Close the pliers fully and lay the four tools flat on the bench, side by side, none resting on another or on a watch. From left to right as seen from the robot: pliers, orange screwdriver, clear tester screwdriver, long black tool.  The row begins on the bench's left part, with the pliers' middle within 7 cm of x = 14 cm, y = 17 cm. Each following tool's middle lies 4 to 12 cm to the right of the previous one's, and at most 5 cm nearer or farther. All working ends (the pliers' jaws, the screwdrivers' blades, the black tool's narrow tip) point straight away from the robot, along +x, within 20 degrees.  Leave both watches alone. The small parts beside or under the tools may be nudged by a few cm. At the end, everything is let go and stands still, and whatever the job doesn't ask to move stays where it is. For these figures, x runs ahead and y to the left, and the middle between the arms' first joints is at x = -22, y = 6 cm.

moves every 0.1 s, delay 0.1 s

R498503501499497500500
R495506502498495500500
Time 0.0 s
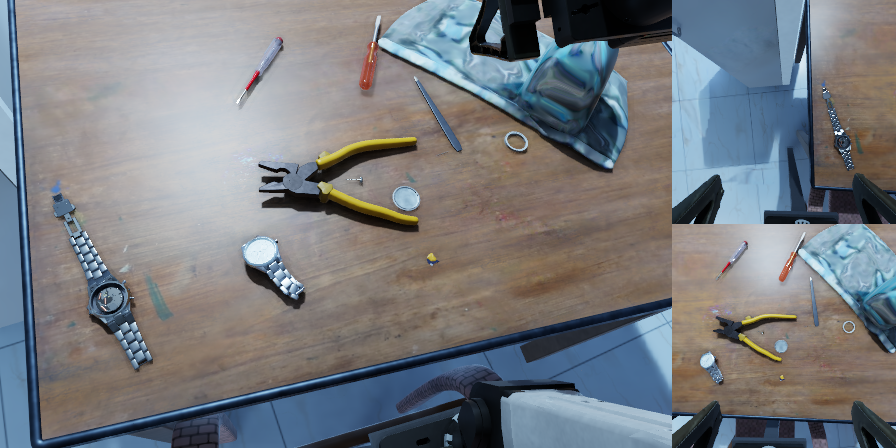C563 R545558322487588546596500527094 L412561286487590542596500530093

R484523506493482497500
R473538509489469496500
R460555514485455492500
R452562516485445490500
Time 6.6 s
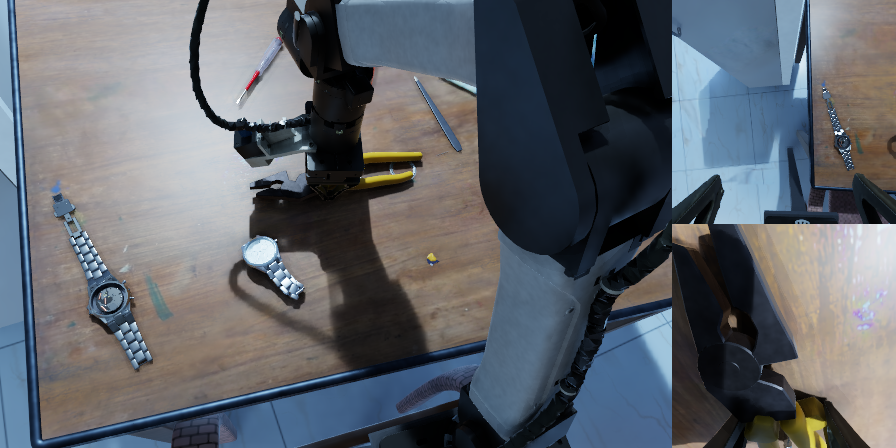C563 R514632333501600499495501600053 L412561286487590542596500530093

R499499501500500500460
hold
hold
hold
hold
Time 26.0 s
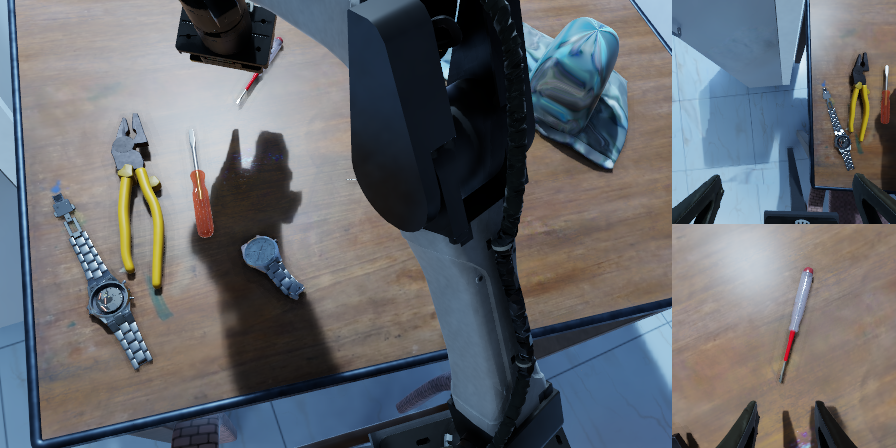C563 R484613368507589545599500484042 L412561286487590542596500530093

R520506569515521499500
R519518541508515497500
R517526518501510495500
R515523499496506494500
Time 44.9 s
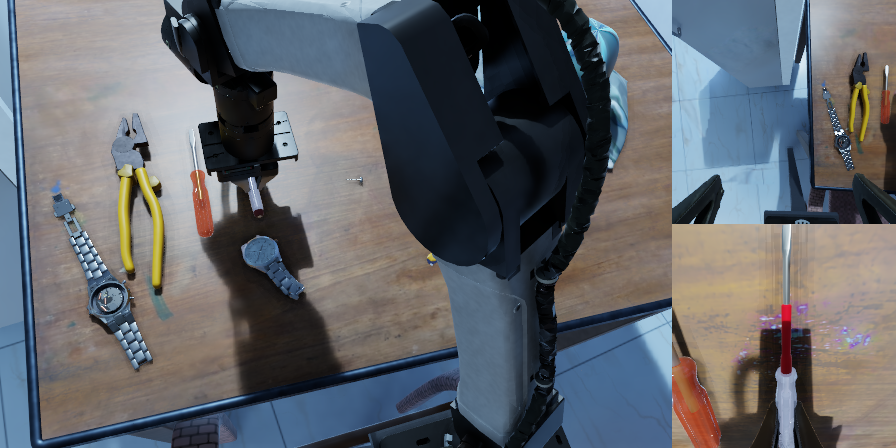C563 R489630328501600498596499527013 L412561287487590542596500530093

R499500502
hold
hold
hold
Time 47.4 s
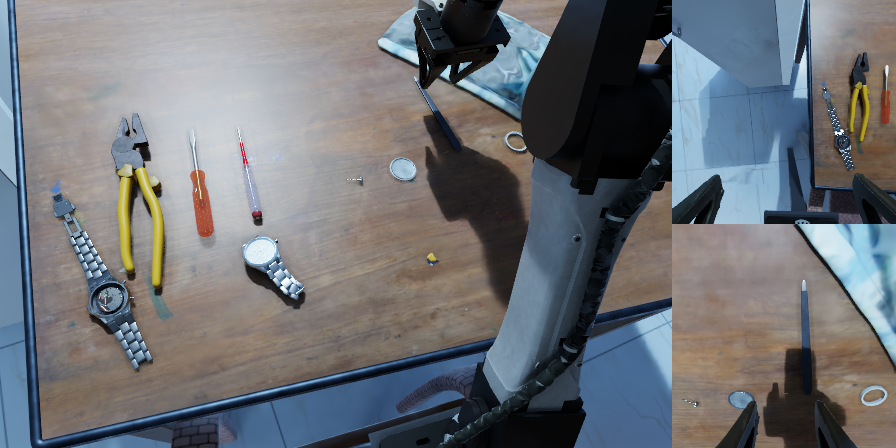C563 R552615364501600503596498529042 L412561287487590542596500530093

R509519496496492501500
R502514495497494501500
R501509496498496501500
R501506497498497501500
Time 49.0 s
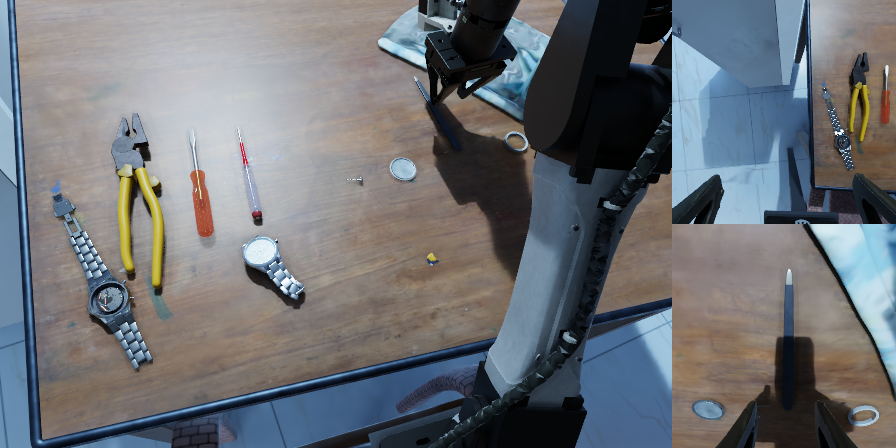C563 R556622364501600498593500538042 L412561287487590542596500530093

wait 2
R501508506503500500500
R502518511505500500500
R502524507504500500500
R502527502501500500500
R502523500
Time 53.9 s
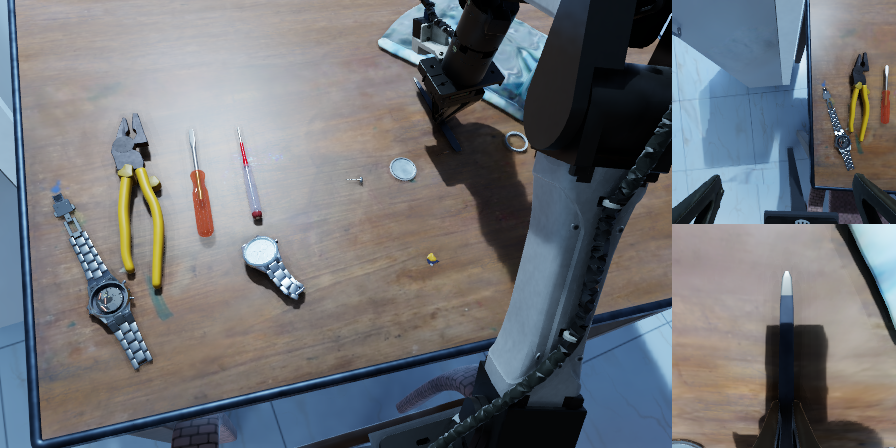C563 R556632363500600499593500537011 L412561287487590542596500530093

R500499502
R500499502
R500499502
R500499502
R500499502
R500499502
R500499502
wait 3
R500485501
R500469501
R500454499
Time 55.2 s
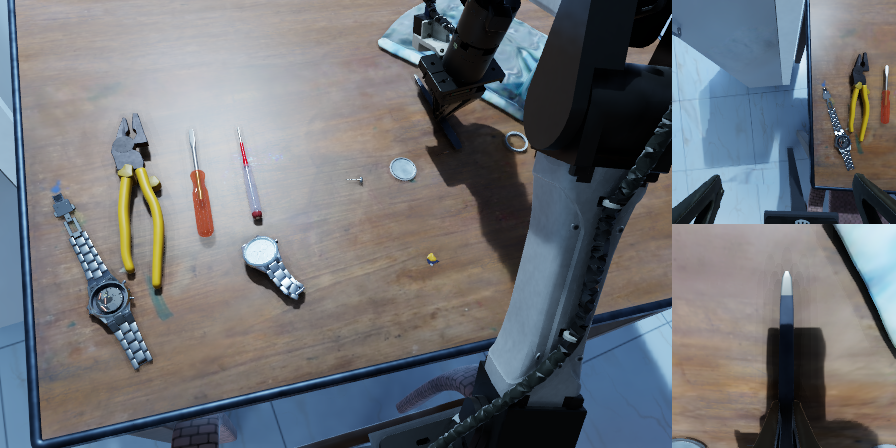C563 R556630365500600500593500537011 L412561287487590542596500530093

R500446495
R493451486
R487457479496501500491
R469472467495502500491
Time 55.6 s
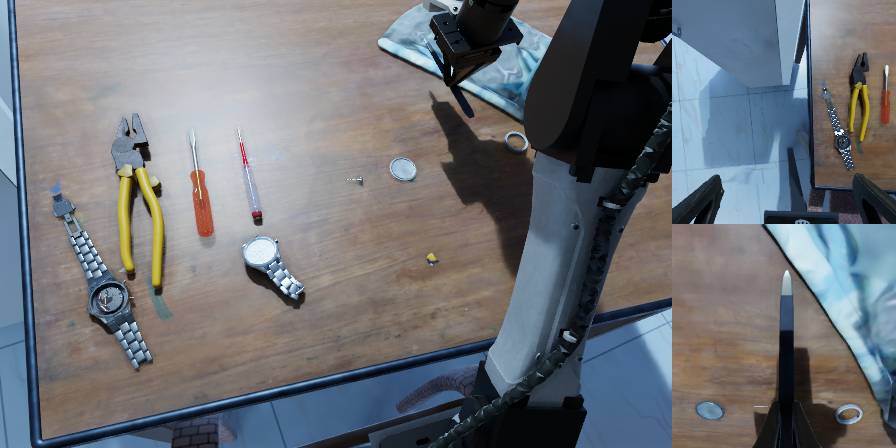C563 R556617367500600503593499537011 L412561287487590542596500530093

R453480462497504500491
R438485457498505500491
R433489458500506500491
R434491464502509500491
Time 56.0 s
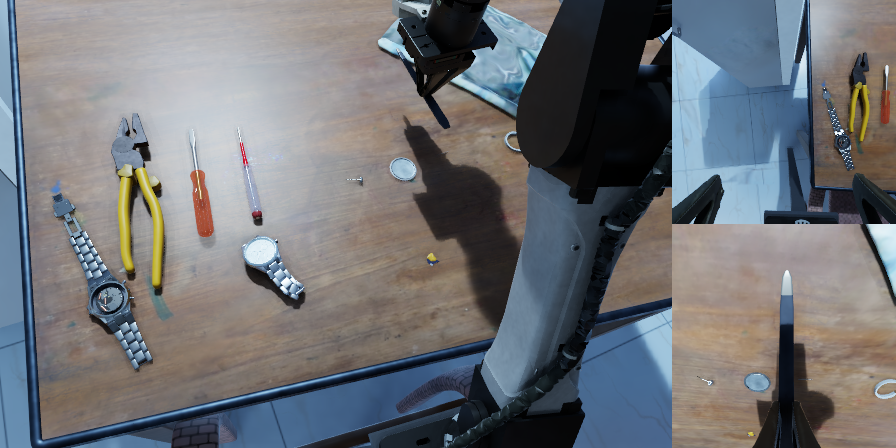C563 R541612356500600498592500538011 L412561287487590542596500530093

R436493466504511500491
R435497471505511501491
R434501473507512502491
R441511479507511503491
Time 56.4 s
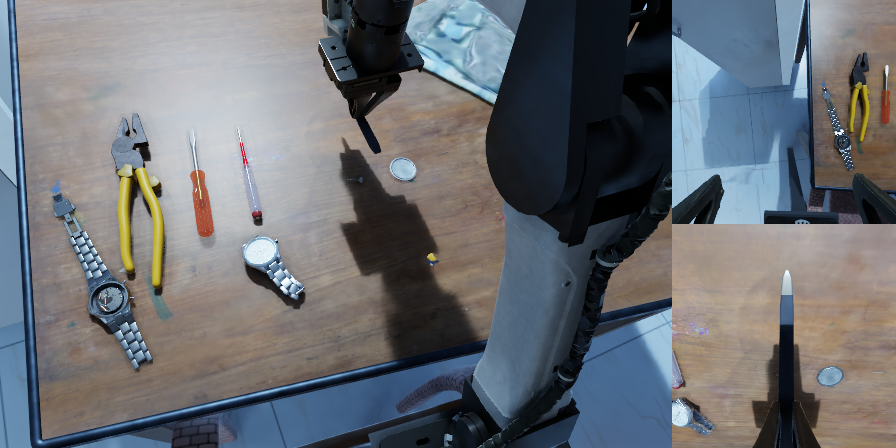C563 R518612345501600499593500536011 L412561287487590542596500530093

R449521482506511504491
R470527487504510502491
R485530491502509501491
R498527495501507500491
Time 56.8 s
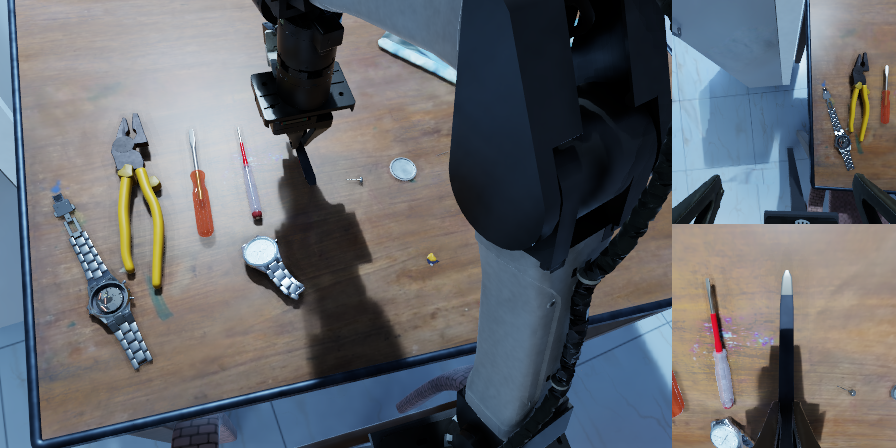C563 R503620338499600501595501531011 L412561287487590542596500530093

R502526496500505499491
R502522496500503498491
R502520496499503498491
R503517495498502498490
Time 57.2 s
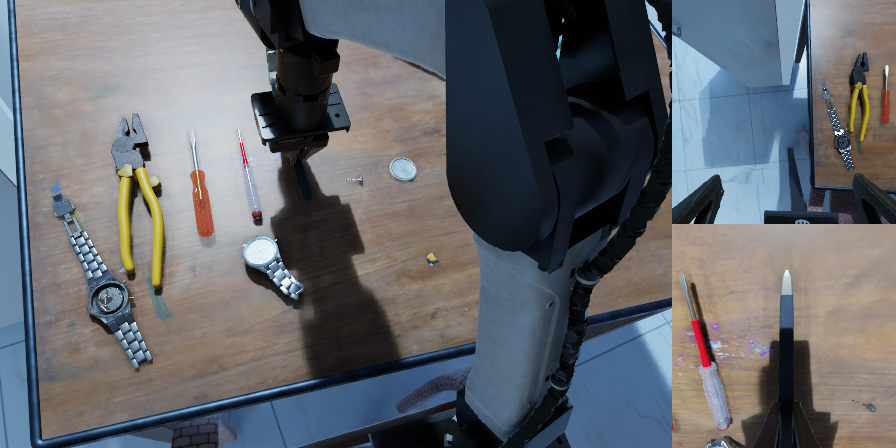C563 R503626337499600501596501528011 L412561287487590542596500530093

R504516494498502497491
R504512494498502497491
R504510494498502497491
R504509494498502498491
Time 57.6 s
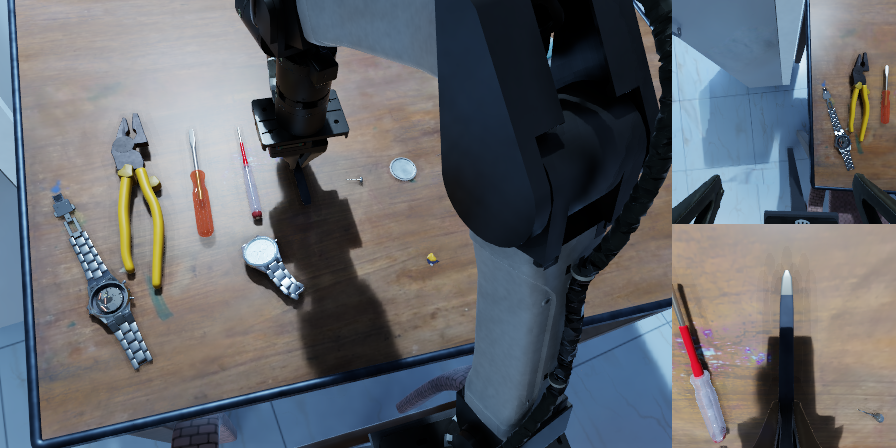C563 R503628336499600501596501527011 L412561287487590542596500530093

R504508494498502498491
R504508494498502498491
R504508494498502498491
R503507495498501498491
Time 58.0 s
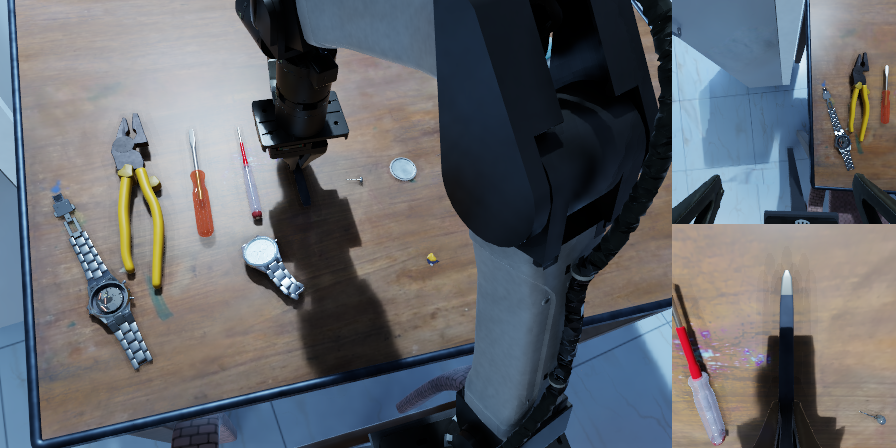C563 R503629336499600501596501527011 L412561287487590542596500530093

R502505497
R501502499
hold
hold
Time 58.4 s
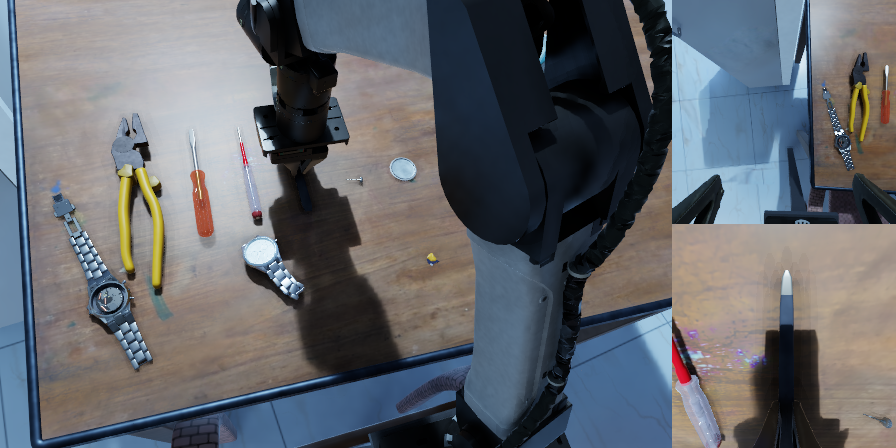C563 R504630335500600499597500526011 L412561287487590542596500530093

hold
R501499500500500499531
R501498500500500499531
R501482500500500499523
R500466499
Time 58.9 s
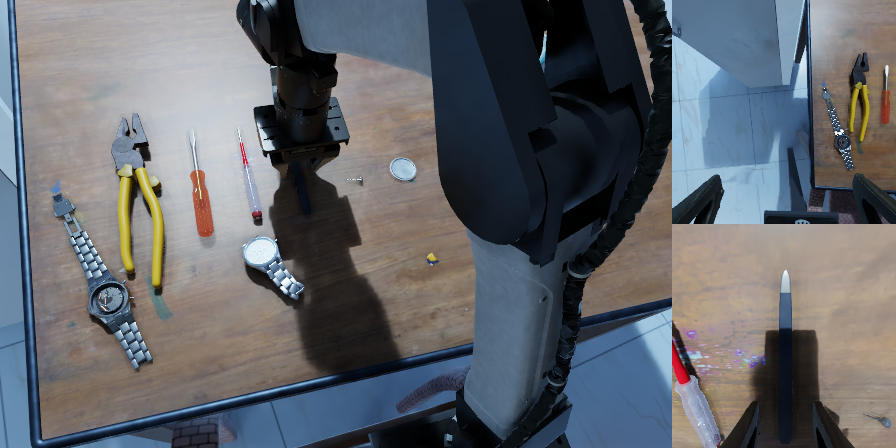C563 R504630335501600499597500526040 L412561287487590542596500530093

R499448500
R499436501
R506438490
R512444479
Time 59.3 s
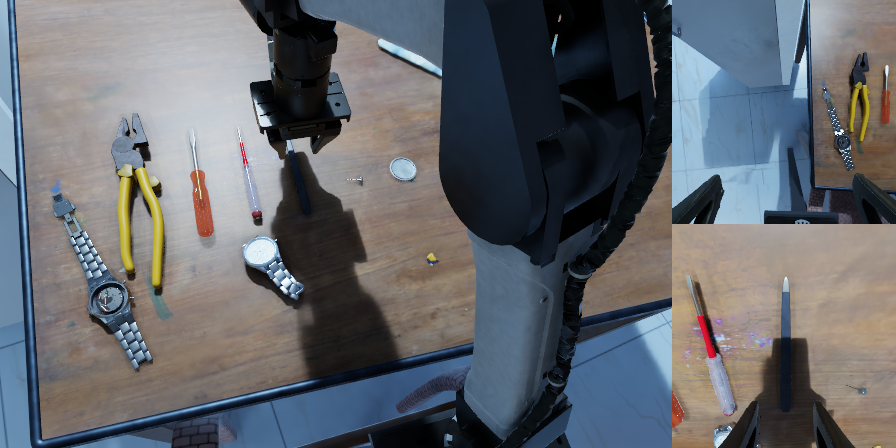C563 R503620337501600499597499525040 L412561287487590542596500530093

R516460473
R514475475
R510488482
R505492490
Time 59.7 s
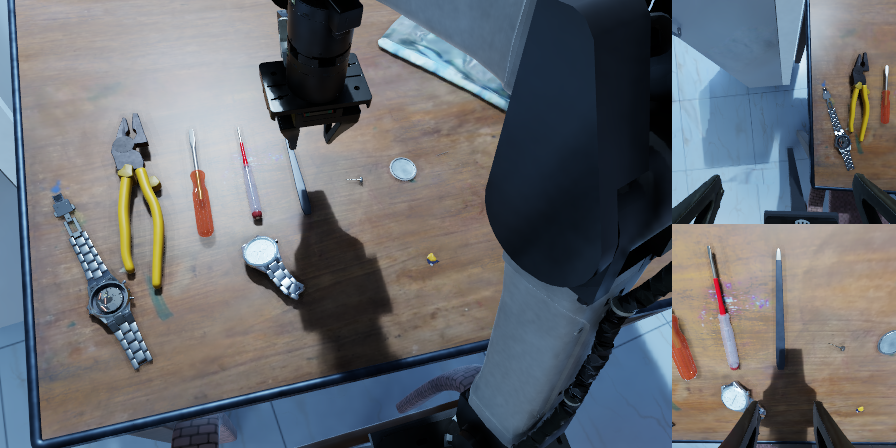C563 R507609331501600498597499525040 L412561287487590542596500530093

R501491497
R500490498503500502500
R500490498503500502500
R500490498503500502500
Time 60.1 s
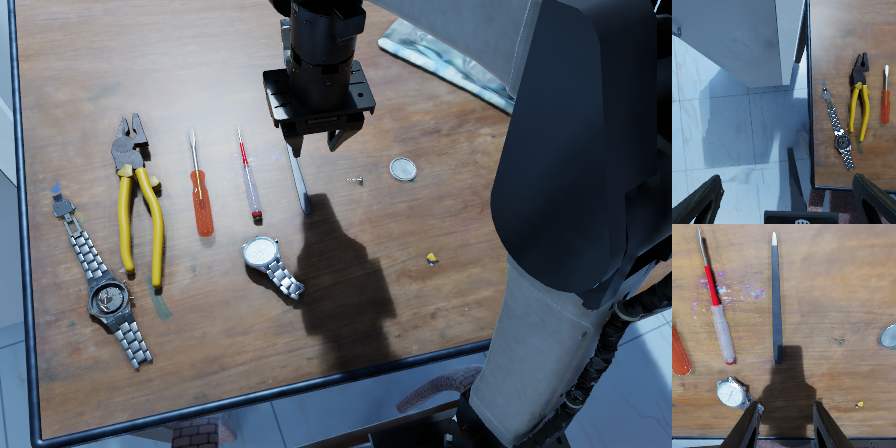C563 R508610329502600497597499525040 L412561287487590542596500530093

R499489501503499502500
R499493501
R499497501
hold
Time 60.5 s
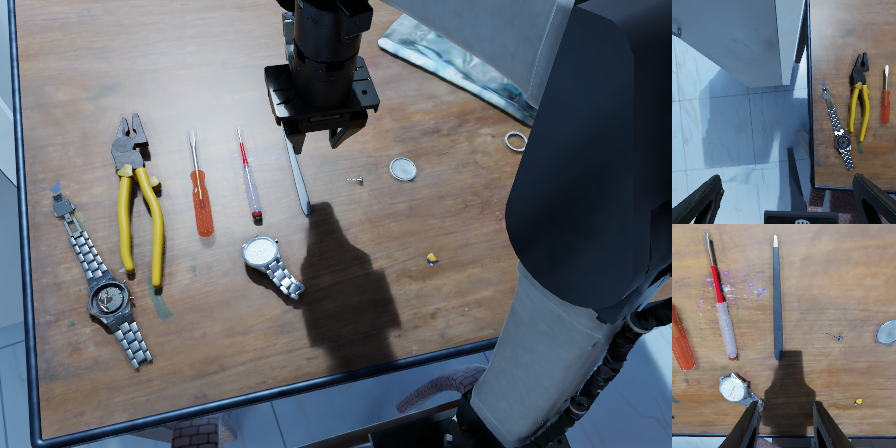C563 R508608329501600499597499525040 L412561287487590542596500530093

hold
R503499504500501500477
R507499506500502500477
R524500521501506501487
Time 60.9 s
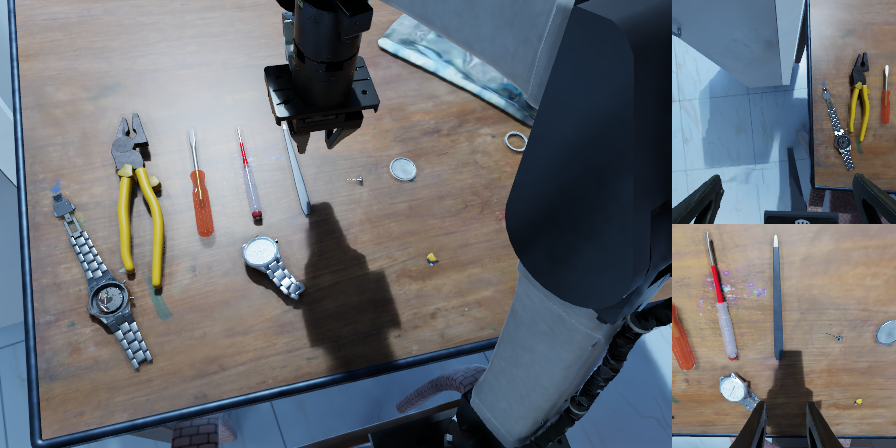C563 R508607329501600499597499525024 L412561287487590542596500530093

R539502534502509501500
R559512551504513501500
R567523560505514501500
R561538556503512501500
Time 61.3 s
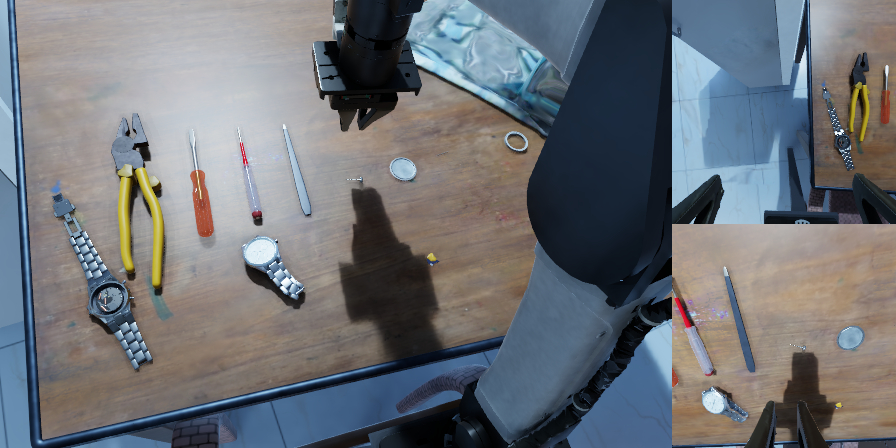C563 R521607338500600502599500513018 L412561287487590542596500530093

R553546551503509500500
R533546532501504500500
R517544517499501500500
R506540505
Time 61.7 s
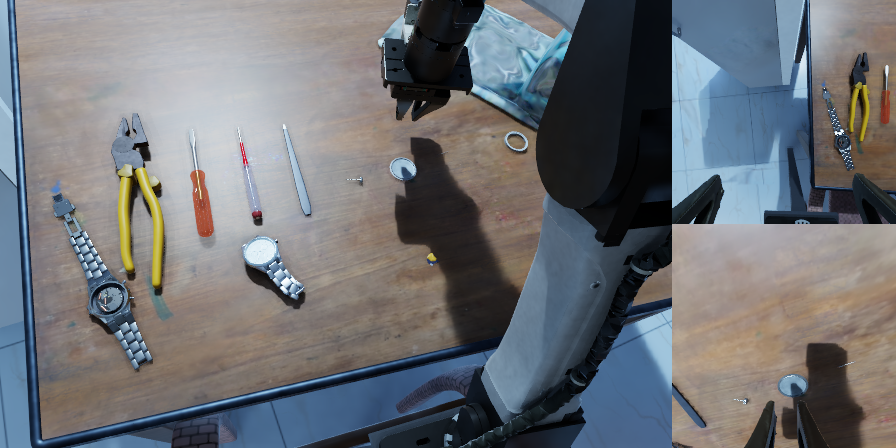C563 R538618351500600504600500499018 L412561287487590542596500530093

R503539498496499500500
R503534496496499500500
R502529497496499500500
R502525497496499500500
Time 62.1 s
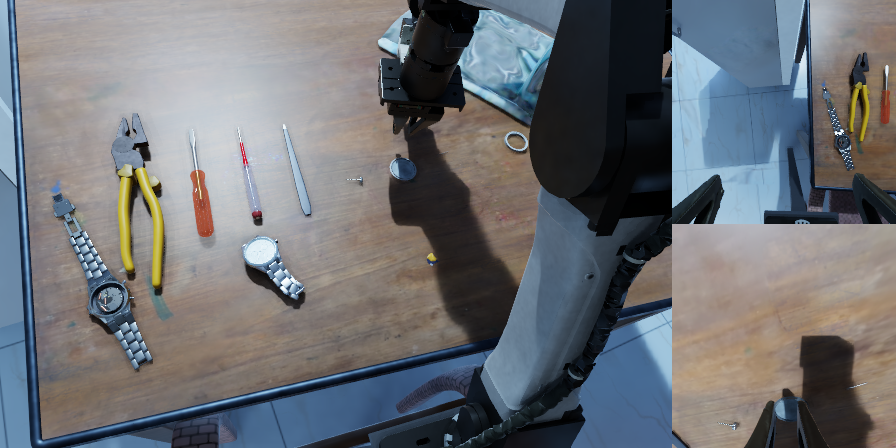C563 R539625351500600503600500500018 L412561287487590542596500530093

R502523496496499500500
R502520495496499500500
R502518495496499500500
R503516497496499500500
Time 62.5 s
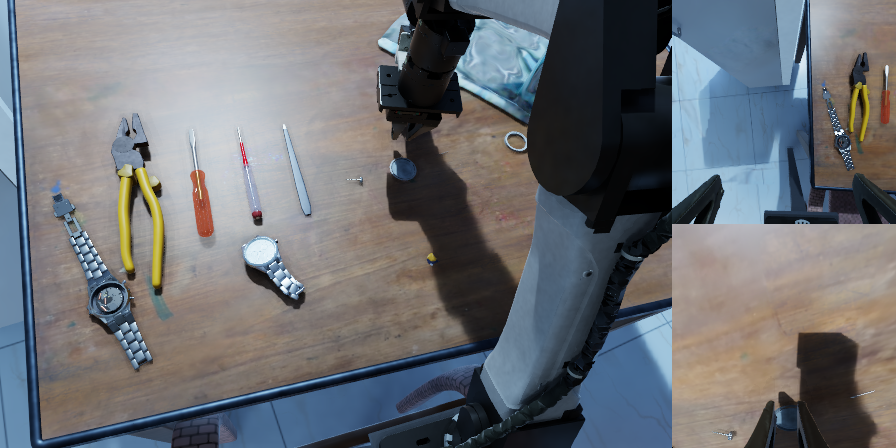C563 R539627350500600502600500500018 L412561287487590542596500530093

R503516497496500500500
R502515497496500500500
R502515497496499500500
R502513497496499500500
R501508498
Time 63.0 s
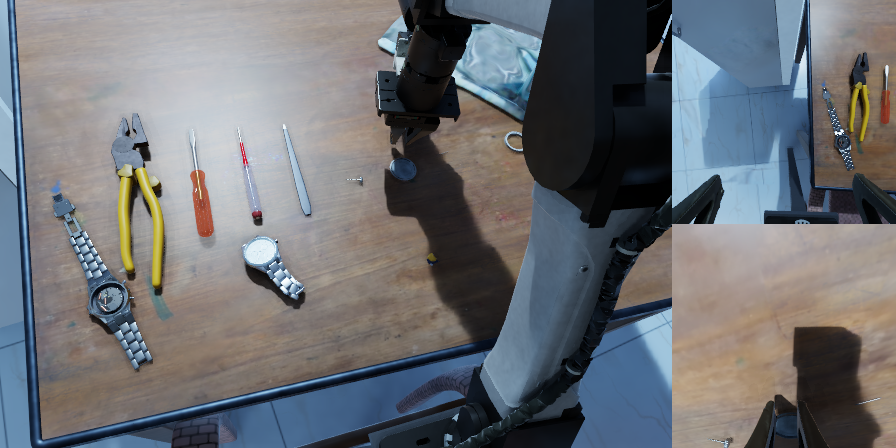C563 R539630350501600500600499501018 L412561287487590542596500530093

R501502499
hold
hold
hold
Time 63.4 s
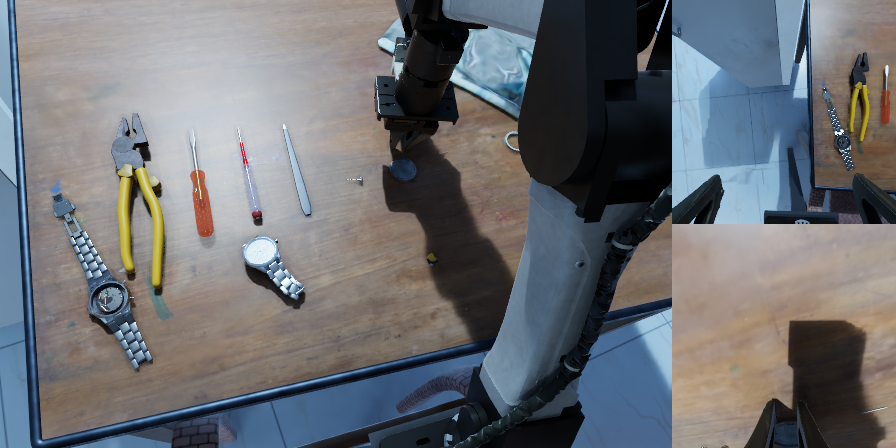C563 R539632350501600499600499501018 L412561287487590542596500530093

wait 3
R500500499
R500501497
R500502491
R500502487
R500500481
R500500474
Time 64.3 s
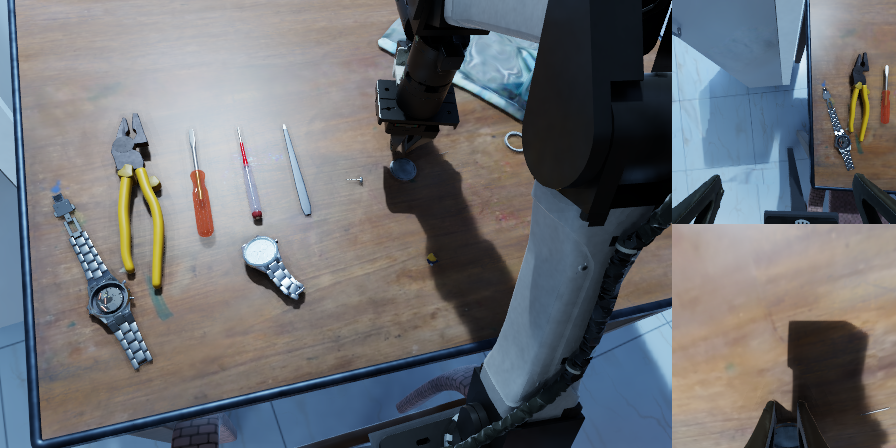C563 R540632349500600500600500501018 L412561287487590542596500530093

R500500469
R500500469
R499500472
R498499475
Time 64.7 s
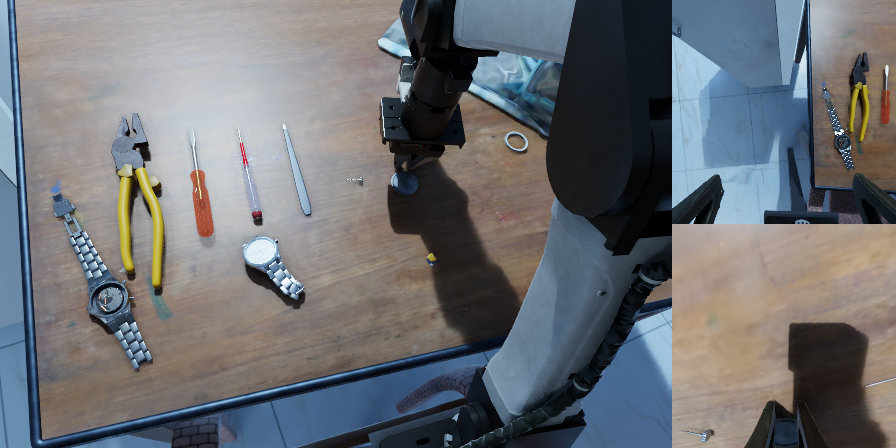C563 R541632341500600500600500501018 L412561287487590542596500530093

R497499480
R497499483
R497499487
R497498489
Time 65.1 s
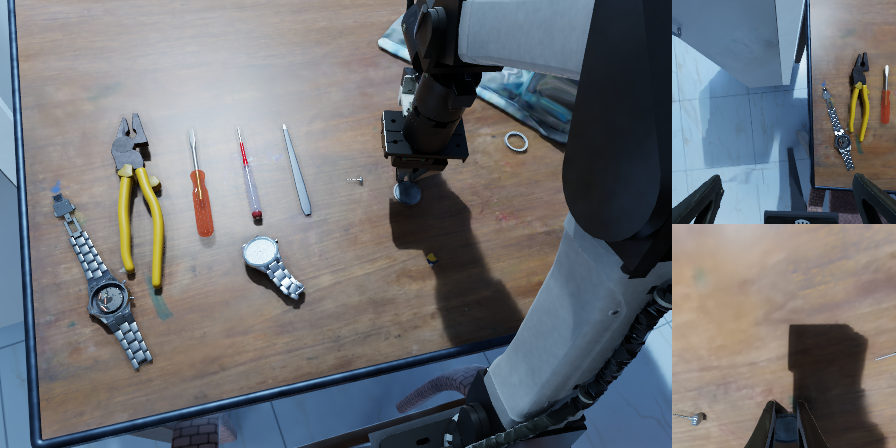C563 R541632337500600500600500501018 L412561287487590542596500530093

R497490491
R497481493
R497464494
R496447499
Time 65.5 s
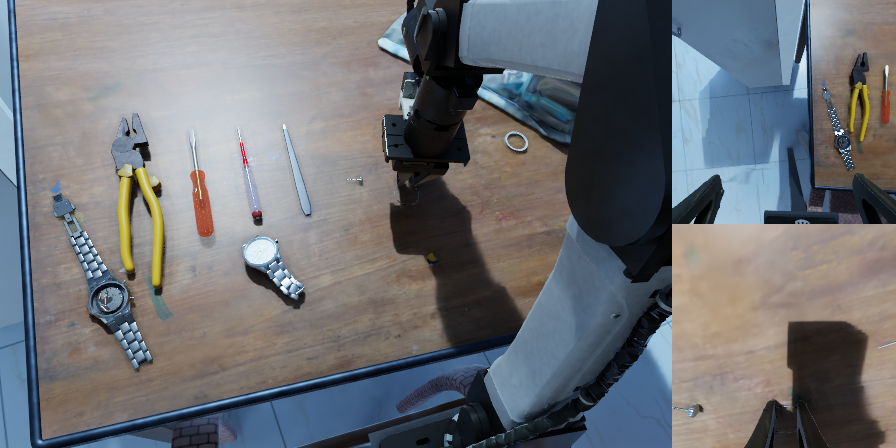C563 R541631334501600497600499502018 L412561287487590542596500530093

R496437502503501500500
R496437499
R497450492
R498461489
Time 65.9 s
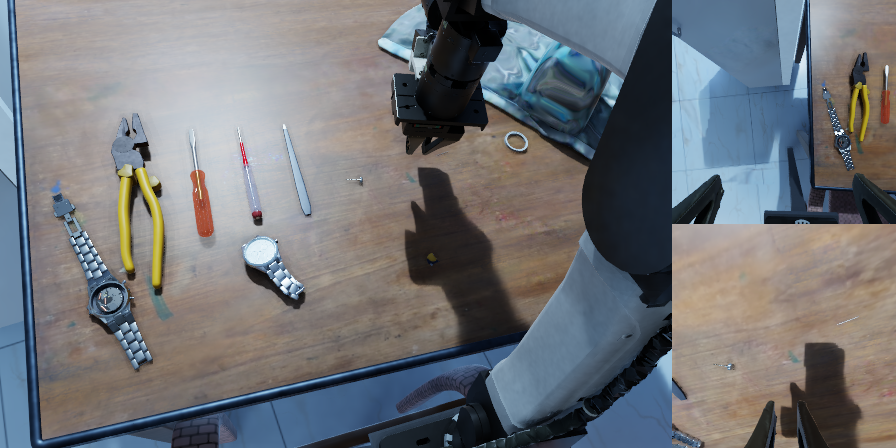C563 R540616337500600501600500501018 L412561287487590542596500530093

R498475489
R497483492
R497487495
R497488498
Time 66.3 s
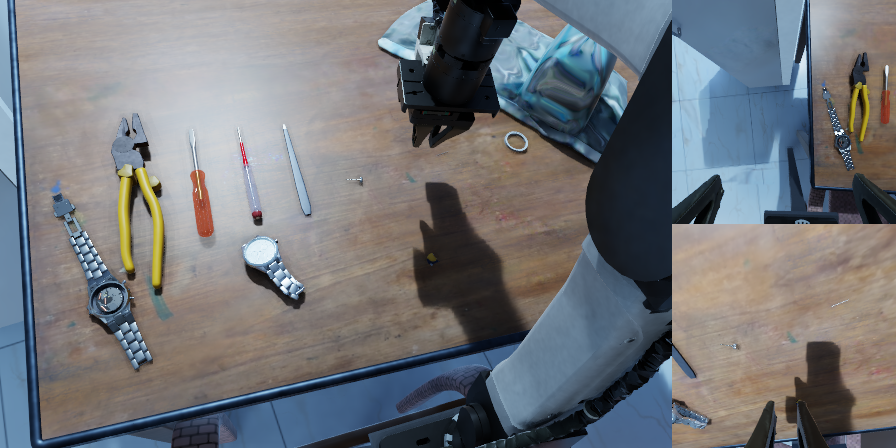C563 R541611335501600497600499501018 L412561287487590542596500530093

R496488500503501501500
R496488501503501501500
R497489501503501501500
R498492501
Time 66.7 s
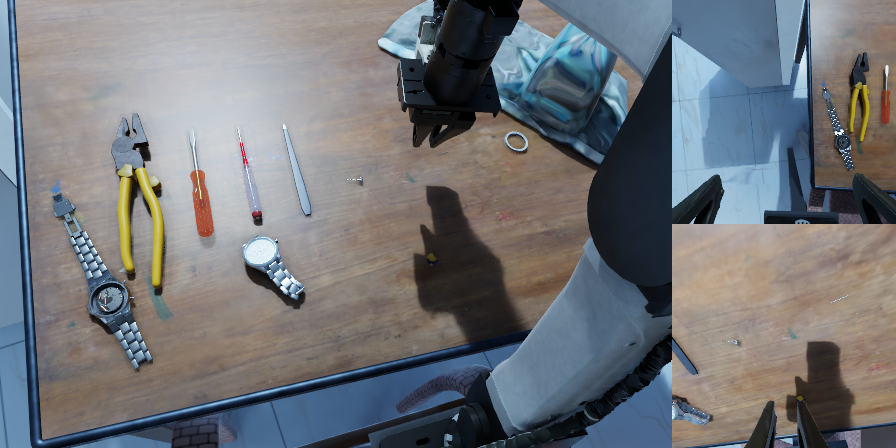C563 R540609335501600498600499501018 L412561287487590542596500530093

R499497500
hold
hold
hold
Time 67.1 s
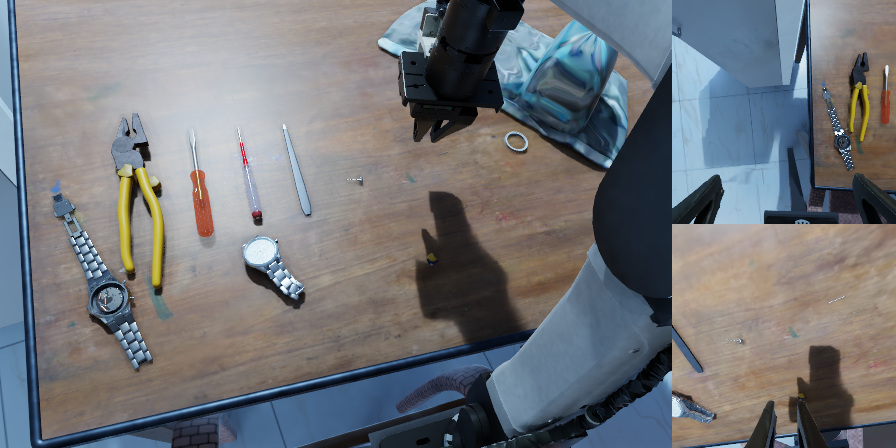C563 R540607335500600499600500500018 L412561287487590542596500530093

hold
R501489501503498501500
R504460501511494503500
R508420496522489506500
R512385485533483507500
R516373469537480506500
R515391457533479502500
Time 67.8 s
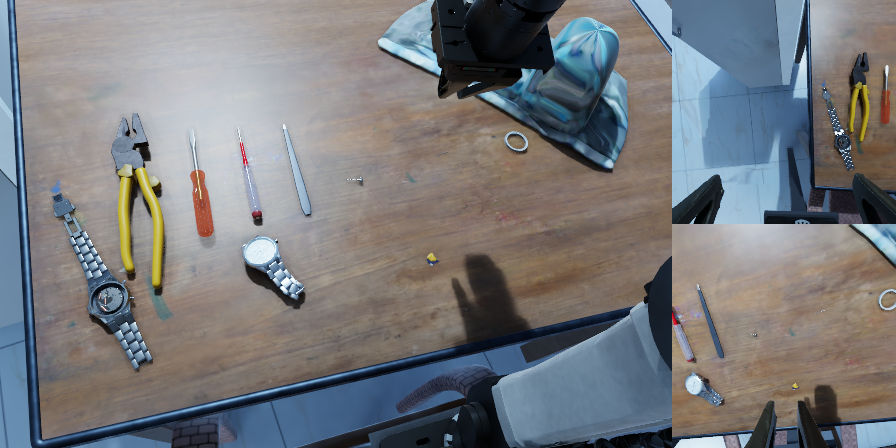C563 R542581333494597525600504509018 L412561287487590542596500530093

R509432461521482499500
R502476478507487498500
R499503495498492498500
R499511505496495499500
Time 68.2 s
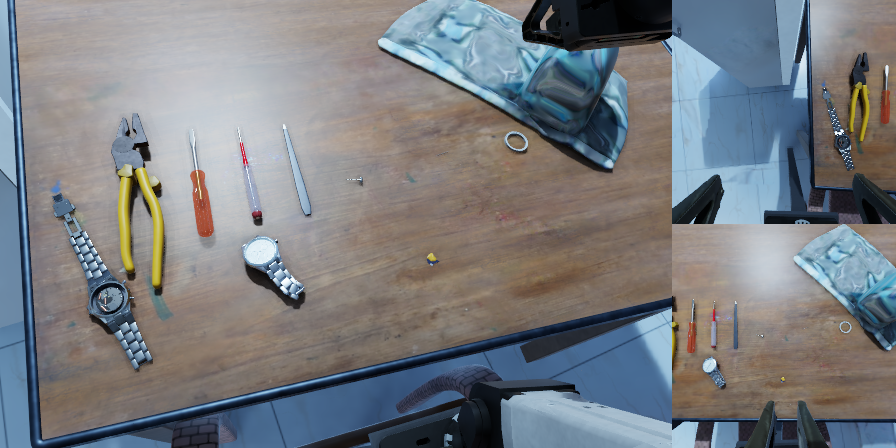C563 R545556320489586549597500523018 L412561287487590542596500530093

R500508507498497499500
R500506507
R500505507
R500505507
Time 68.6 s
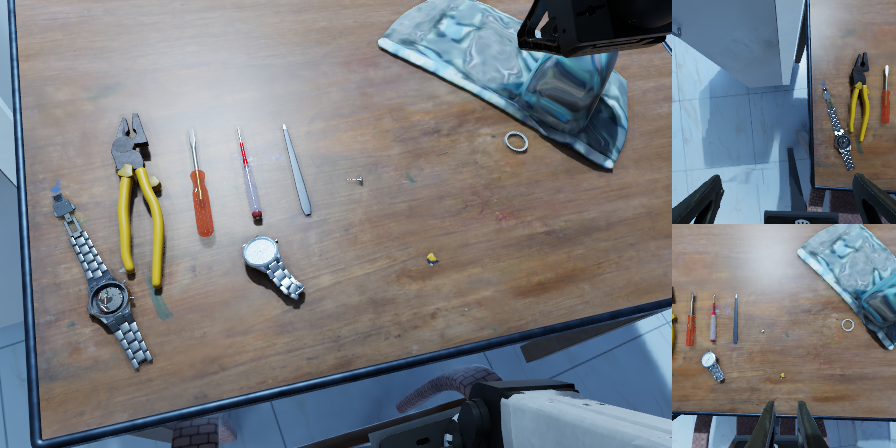C563 R545557320488588547597499526018 L412561287487590542596500530093

R500504506
R500502505
R500500503
R500499502
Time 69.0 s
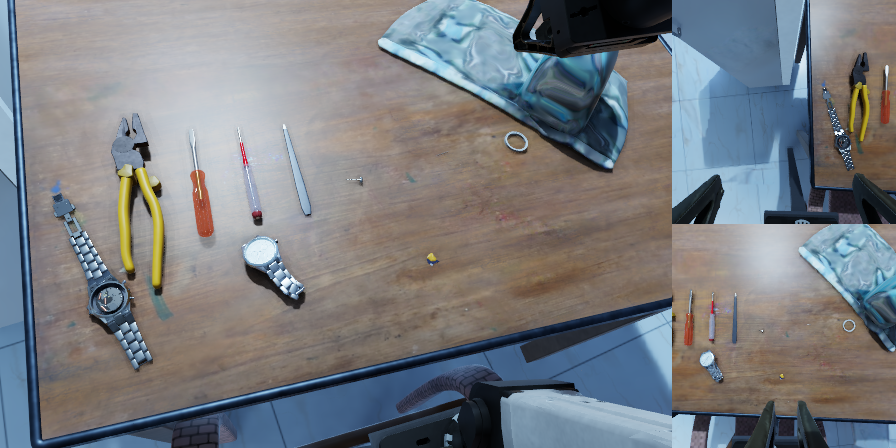C563 R545558321488588546596499527018 L412561287487590542596500530093

hold
hold
hold
hold
R500500500506500502540
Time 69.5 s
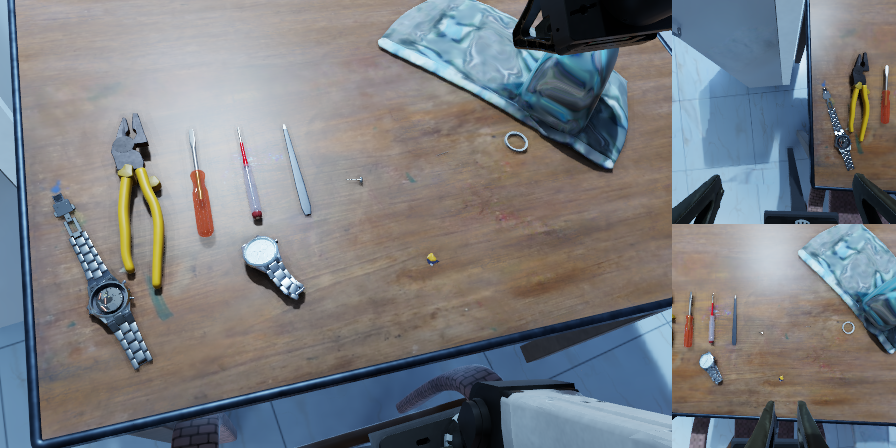C563 R545558322488588546596499527018 L412561287487590542596500530093

R500499500513500504540
R500497500520500506540
R498488503527500507537
R497484507529499508528
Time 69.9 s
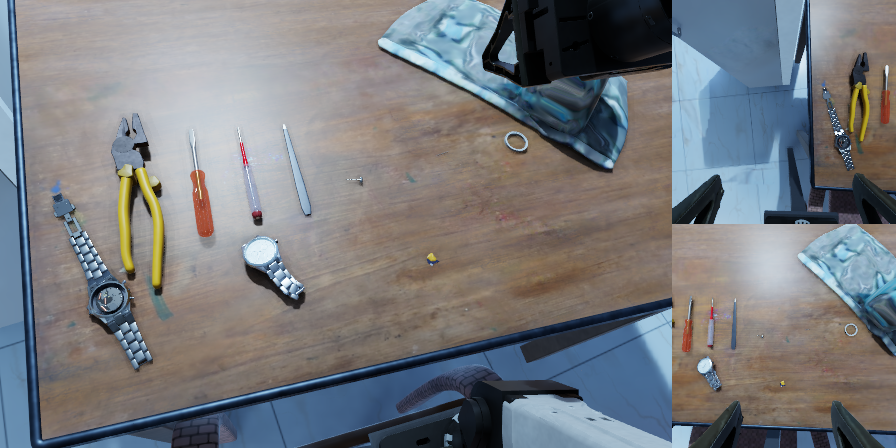C563 R546562320485583553597500526074 L412561287487590542596500530093

R496483511529499507511
R497484512521499505500
R496484511514499503500
R498485510509499502500
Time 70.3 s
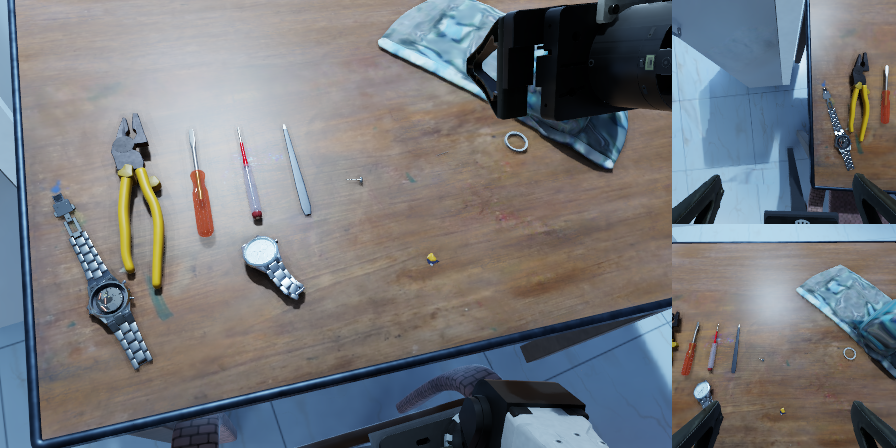C563 R545561320481569570597500526093 L412561287487590542596500530093

R499490506506500502500
R499493504504500501500
R499495502503500501500
R499495501
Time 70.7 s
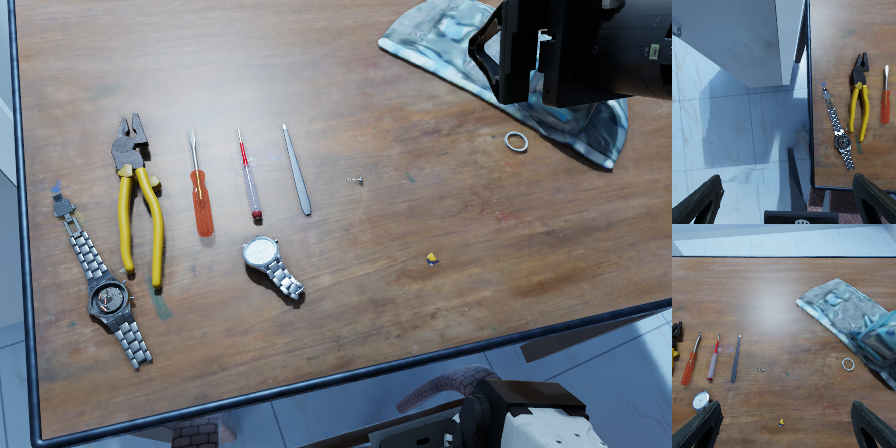C563 R545559322480565573596500527093 L412561287487590542596500530093

R499497500
R499498499
hold
hold
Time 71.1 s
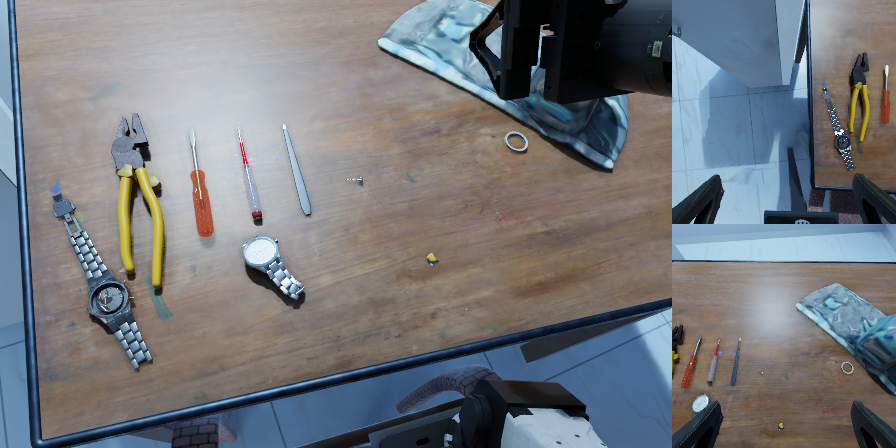C563 R545558323480564574596499527093 L412561287487590542596500530093

hold
hold
hold
hold
